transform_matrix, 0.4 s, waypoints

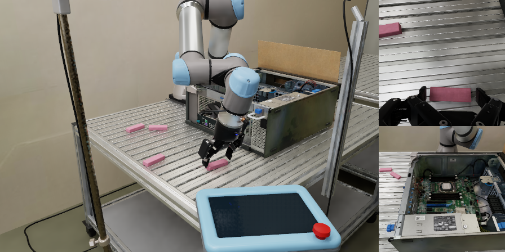R 575 -372 19, -34 5 -94, 14 99 0, 88. Camera 1218 -1045 525, -70 61 -39, 66 75 0
matrix: -0.932 0.136 -0.336 0.575 0.128 0.991 0.046 -0.372 0.339 0.000 -0.941 0.019; gripper: 0.088

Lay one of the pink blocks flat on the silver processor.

matrix: -0.932 0.136 -0.337 0.573 0.128 0.991 0.046 -0.371 0.340 0.000 -0.940 0.013; gripper: 0.045
